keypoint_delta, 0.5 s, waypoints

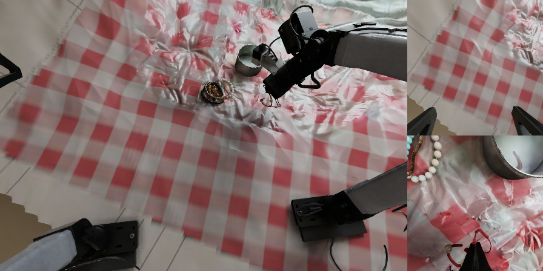R 230 496 335, -11 97 22, 74 -7 66, 1. L -320 239 175, -5 87 49, 99 -2 13, 92. Camera 554, 4 94 33, 100 -4 0

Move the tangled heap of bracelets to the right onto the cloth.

R508512502504500499497501493 L500500500
